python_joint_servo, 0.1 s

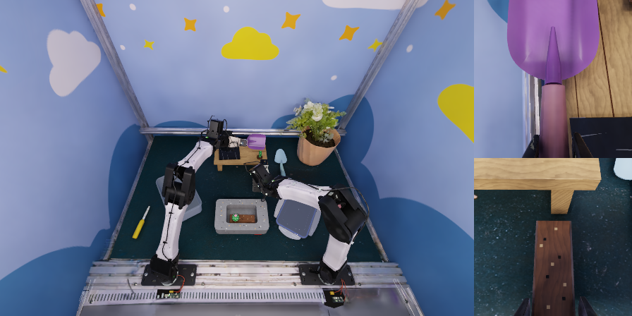R joints 39 106 67 -19 24 32, 385 -79 68, 63 -2 -77, -1 -100 2, 34. L joints -17 136 119 -19 24 83, 592 47 146, 58 -60 -55, -66 6 -75, 23. Camera -121 65 880, 63 -2 -78, -1 -100 2
right.servo_j([0.687, 1.850, 1.164, -0.324, 0.417, 0.559])
right.gripper.move(0.034)
left.servo_j([-0.300, 2.379, 2.074, -0.335, 0.414, 1.449])
left.gripper.move(0.023)

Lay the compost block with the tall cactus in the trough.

right.servo_j([0.690, 1.819, 1.165, -0.284, 0.428, 0.534])
right.gripper.move(0.030)
left.servo_j([-0.299, 2.370, 2.074, -0.331, 0.413, 1.448])
left.gripper.move(0.012)
